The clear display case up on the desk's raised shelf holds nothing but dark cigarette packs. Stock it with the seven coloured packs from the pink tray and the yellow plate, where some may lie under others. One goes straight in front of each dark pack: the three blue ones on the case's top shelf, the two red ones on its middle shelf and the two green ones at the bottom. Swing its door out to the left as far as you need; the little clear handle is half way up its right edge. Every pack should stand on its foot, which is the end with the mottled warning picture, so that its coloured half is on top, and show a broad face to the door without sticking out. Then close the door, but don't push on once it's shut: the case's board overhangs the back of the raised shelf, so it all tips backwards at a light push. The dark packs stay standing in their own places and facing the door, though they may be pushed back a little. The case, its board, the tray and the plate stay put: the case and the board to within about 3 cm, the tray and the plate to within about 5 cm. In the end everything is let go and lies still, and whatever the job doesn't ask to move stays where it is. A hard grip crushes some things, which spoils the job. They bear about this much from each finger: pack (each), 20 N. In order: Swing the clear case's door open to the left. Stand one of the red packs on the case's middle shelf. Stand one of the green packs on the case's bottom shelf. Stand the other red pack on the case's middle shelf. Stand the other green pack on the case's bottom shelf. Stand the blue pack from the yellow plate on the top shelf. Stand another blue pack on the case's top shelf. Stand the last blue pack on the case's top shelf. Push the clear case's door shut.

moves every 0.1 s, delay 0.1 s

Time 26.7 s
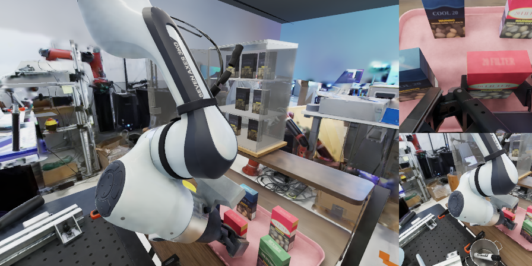C519 R520599341559569542557501418058e437450335

R499484500
R495465498
R491448494
R490453495
R489465498
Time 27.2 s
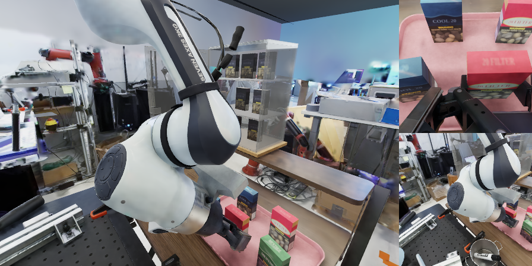C519 R520592339559570541557500418058e435445331

R489481501
R490493502
R492498501
R495499502
R497498502
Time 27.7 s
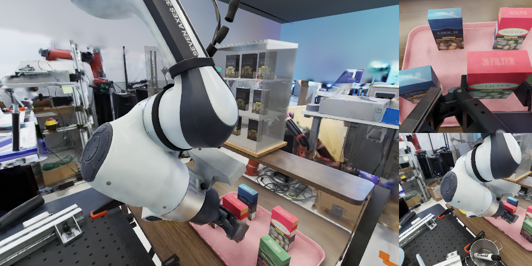C519 R518586339559569542556502417058e431439325

R499497502
R501497501
R502497500
R502498500
hold
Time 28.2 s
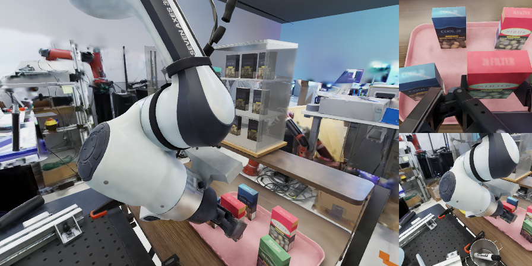C519 R517585339559569542558501418058e430439326

hold
hold
hold
R509485515500498502500
R518470530501496505500
R523459547500496505500
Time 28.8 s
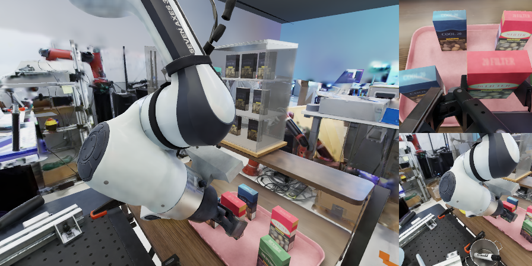C519 R518584341559569543558501419058e430438325

R525452559500498505500
R521454565499500504500
R516459567499501504500
R513463567498503503500
R513465566498504502500
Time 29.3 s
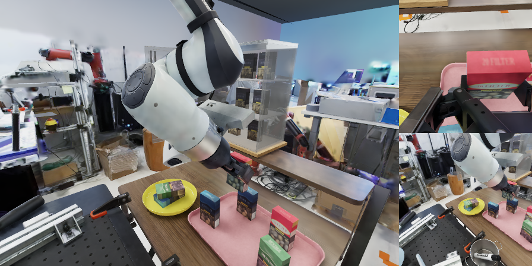C519 R525566362555569547561505421058e425434321

R512465566497505501500
R512464566498506500500
R511464566498507500500
R511464565498508499500
R510463563498509498500
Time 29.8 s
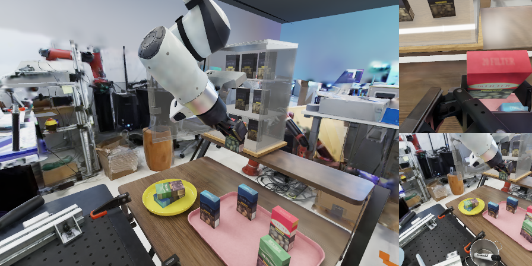C519 R526549387557569545559504419058e421434325

R510463562498509498500
R518465561497509497500
R528467560498508496500
R527483543498507497500
R524499525498507499500
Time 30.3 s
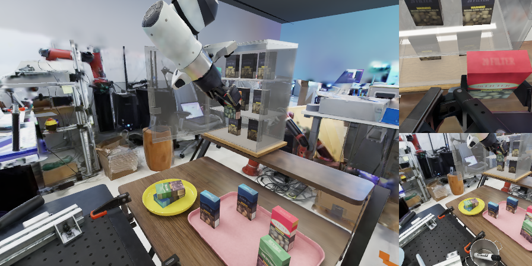C519 R528530408563566542555501416058e420437331

R518512510498506501500
R512515505498505502500
R508514504499504502500
R506511505499504501500
R504509506500503501500
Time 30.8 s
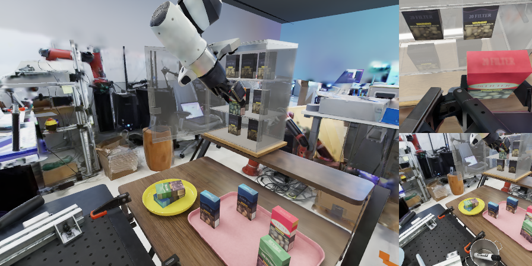C519 R532529411564566539552500415058e423441335

R503506505
R501503504
hold
R501497499
R500497498
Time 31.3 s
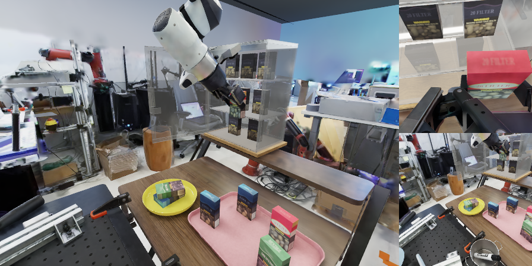C519 R533532413565567537550500413058e424444337

R500497498
R499498498
R498498499
R498498499
R498498499
R498498499
R498499499
R498499499
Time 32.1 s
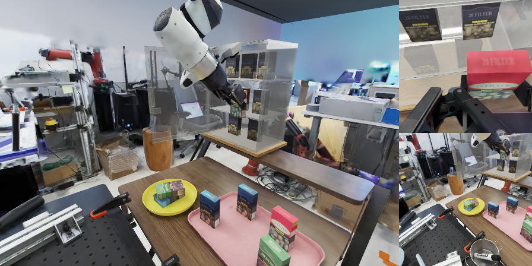C519 R533531413565566537550500413058e424444337

R498500499
R497501499
R497501499
R498501500
hold
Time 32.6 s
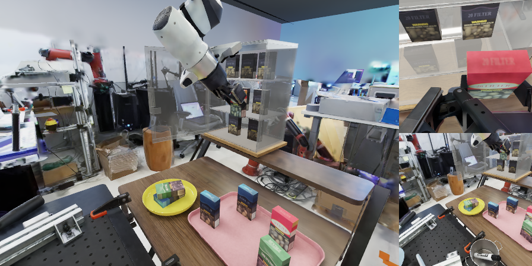C519 R533531413565566537550500413058e424443337

hold
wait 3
R505498506
R510496511
R521496515
R531496516
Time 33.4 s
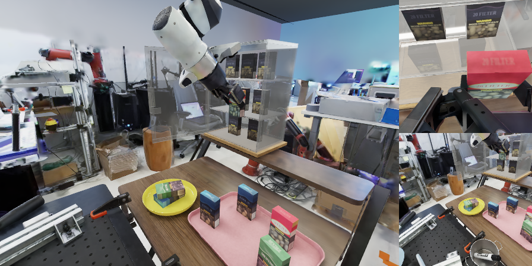C519 R532531415564566539551501414058e425444336

R533500512498503500500
R533506511498504500500
R529510511498504501500
R525512512498503501500
R522512511498503501500
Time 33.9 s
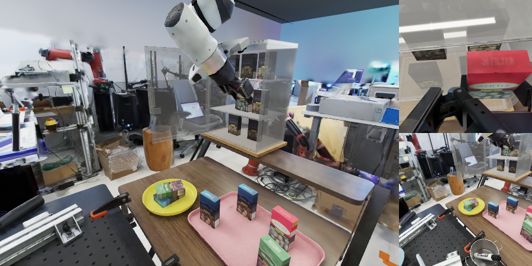C519 R540527419565565540552501415058e433448336

R520511508498503501500
R517510506499503502500
R513513504499503502500
R510516502499503502500
R507519501499503502500
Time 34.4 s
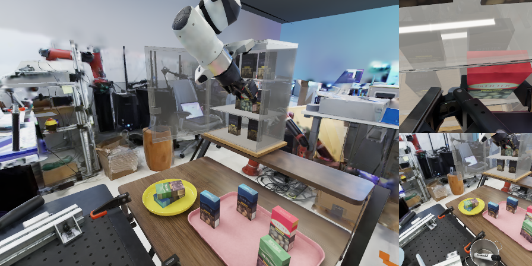C519 R544528421565565540552500415058e437453338

R505518501499503502500
R505514501499503502500
R505511501500503502500
R506509502500503502500
R505509501500503502500
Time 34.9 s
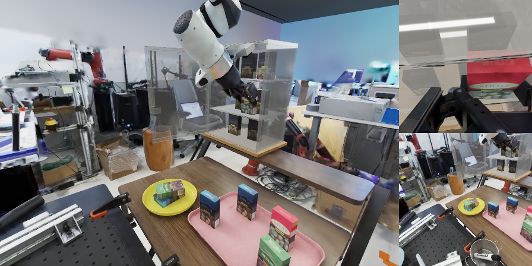C519 R545530421565566539552499415058e438454339

R505509501500503502500
R505508500499503501500
R506504500
R505500500
R503500500
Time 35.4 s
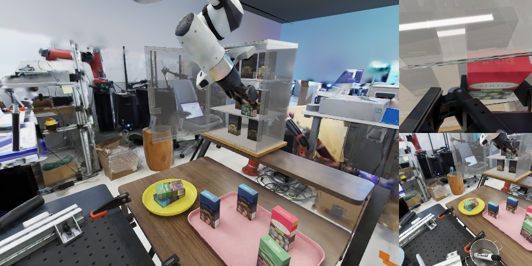C519 R546533422565567537550500413058e439457340

hold
hold
hold
R498500500
R498500500
R498500500
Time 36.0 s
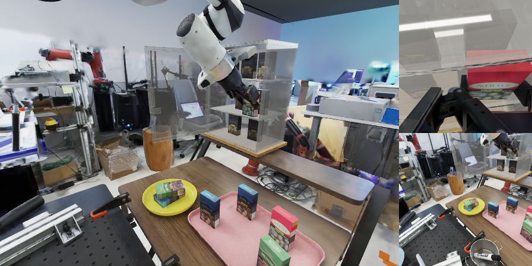C519 R547533422565566537550500413058e439458341

R498500500
R498500500
R498500500
R498501500500500500514
R498500500500500500514
R498500500501500500512
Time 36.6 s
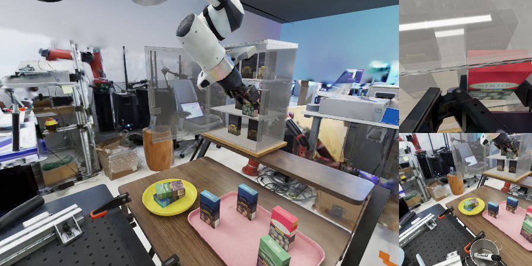C519 R546533422565566537550499413060e439458341

hold
hold
R500498499
R500497500
R500497501
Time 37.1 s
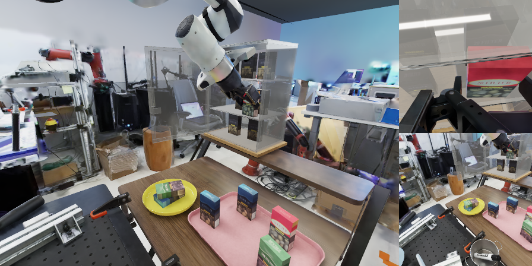C519 R546533421565567536550499413072e439458341

R499497501
R499497501
R499497500
R499498500
hold
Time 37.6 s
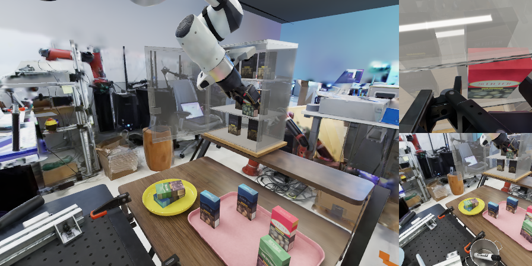C519 R546533422565566537550500413072e439457341

hold
hold
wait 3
R491494496
R482487491
R467477484
